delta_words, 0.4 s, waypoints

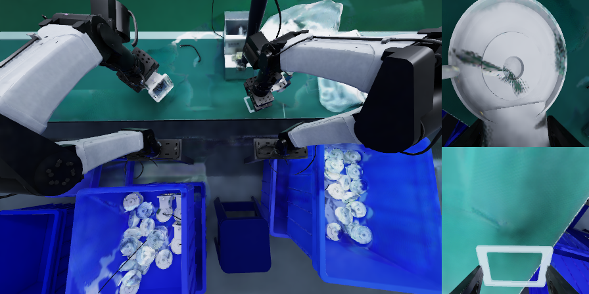R 135 529 276, -3 100 0, 35 1 -94, 69. L -252 459 330, -4 95 32, 64 -21 73, 68. Camera 961, 1 98 17, 100 -1 0

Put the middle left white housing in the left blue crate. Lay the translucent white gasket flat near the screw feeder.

R left 17 down 27 away 3 cw 1 tipright 1 close 11 L left 64 up 1 near 48 tipnear 1 ccw 14 tipleft 1 close 41
